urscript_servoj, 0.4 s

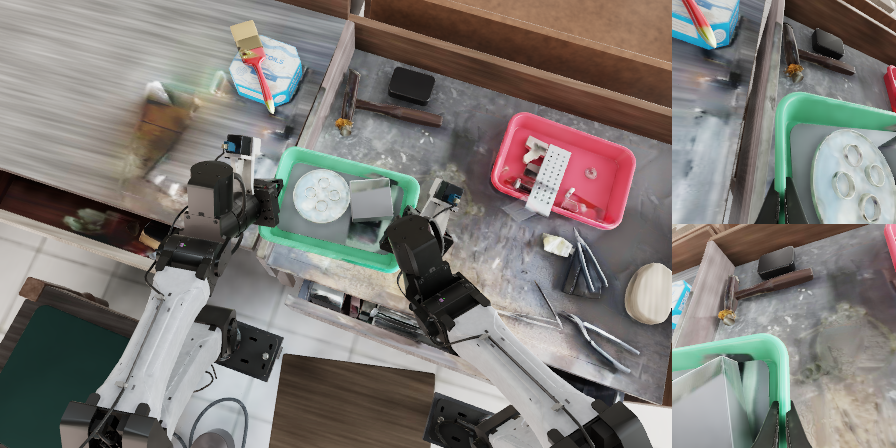R joints 49 84 43 0 24 44, 309 0 109, 76 26 -60, 5 -94 -34, 6. L joints 9 49 25 -16 19 -14, 279 236 113, 76 -22 -61, 4 -92 38, 5. Camera 29 39 892, 27 9 -96, 33 -94 0
servoj([0.8568, 1.4736, 0.7582, 0.0012, 0.4129, 0.7723]) # right
rq_move(238) # right
servoj([0.1525, 0.8560, 0.4302, -0.2790, 0.3381, -0.2387]) # left
rq_move(242) # left

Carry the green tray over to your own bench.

servoj([0.6801, 1.3438, 0.5586, 0.1429, 0.2608, 0.6683]) # right
rq_move(255) # right
servoj([-0.2162, 0.9102, 0.3696, -0.1421, -0.0010, -0.4673]) # left
rq_move(255) # left
